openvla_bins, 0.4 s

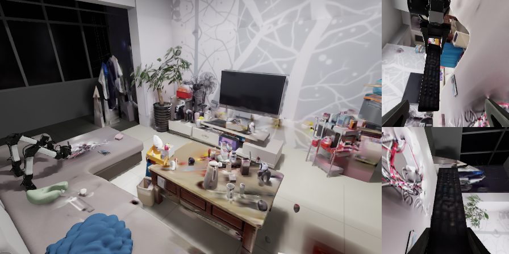R -1487 260 2284, -35 -31 88, 4 -95 -32, 45. L -1691 251 2338, 95 23 -20, -18 96 22, 92. Camera 1366, 0 -92 -40

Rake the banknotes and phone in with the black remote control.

158 127 144 122 163 138 0 125 133 130 104 109 147 254
